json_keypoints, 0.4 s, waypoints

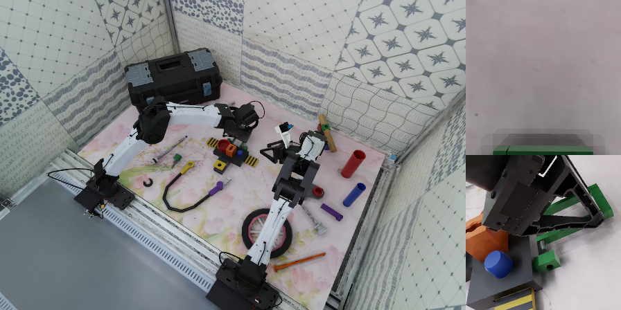R 458 -119 65, -12 93 -35, 89 -6 -46, 57. L 498 15 25, 51 3 -86, 4 -100 -1, 45. Camera -131 -339 964, 46 30 -84, 54 -84 0
{"right": {"points": [471.7, -231.0, 106.9, 423.4, -117.1, 82.6, 492.1, -121.7, 47.4]}, "left": {"points": [436.5, 11.9, 128.4, 499.3, -17.1, 25.0, 496.4, 48.1, 25.6]}}

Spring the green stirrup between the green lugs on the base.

{"right": {"points": [472.5, -232.0, 106.4, 423.1, -118.3, 82.4, 492.8, -122.7, 46.5]}, "left": {"points": [437.5, 13.1, 118.8, 498.3, 5.5, 15.1, 497.4, 25.4, 15.0]}}
